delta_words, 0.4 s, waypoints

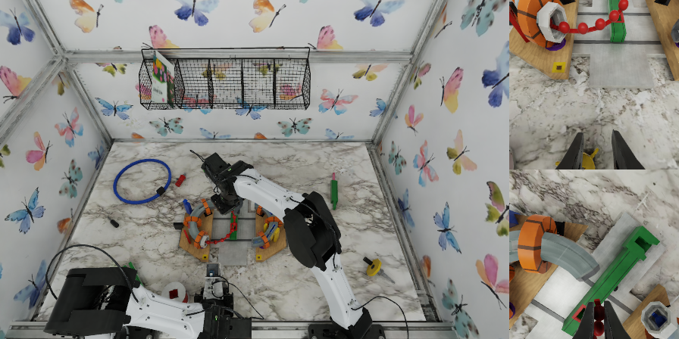R -85 791 493, -13 95 27, 79 -7 62, 12. L -104 844 251, 0 62 78, 100 -1 0, 29. Camera 883, 0 78 63, 100 0 0

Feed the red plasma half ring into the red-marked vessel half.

R left 5 down 28 away 6 tipnear 1 ccw 8 tipright 3 close 12 L right 0 tipaway 0 open 1
